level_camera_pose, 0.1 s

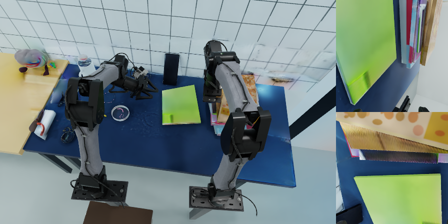R 200 670 526, 15 95 28, -7 29 -95, 92. L -50 735 560, 87 49 -4, 48 -87 -2, 52. Camera 862, 2 85 53, 100 -3 0
R550667382515595528493529405092 L487684390587549496548413498052

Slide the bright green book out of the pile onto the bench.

done
